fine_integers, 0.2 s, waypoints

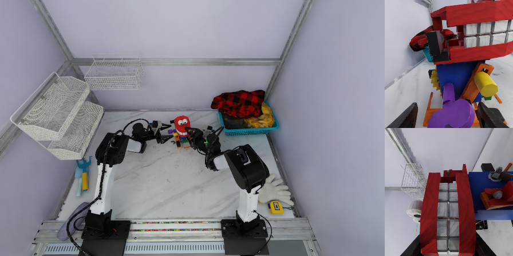R 430 -50 167, 72 70 -4, -3 -3 -100, 53. L 497 53 88, 23 -97 2, -97 -23 -6, 71. Camera -105 -70 883, 62 -1 -79, -1 -100 1
43038,-4967,16706,-15173,6389,-6146,5336,49655,5253,8828,13379,-11238,14380,7105

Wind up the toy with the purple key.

43042,-4994,17946,-14760,6189,-6490,1281,49535,5259,8924,15446,-3987,7438,7154
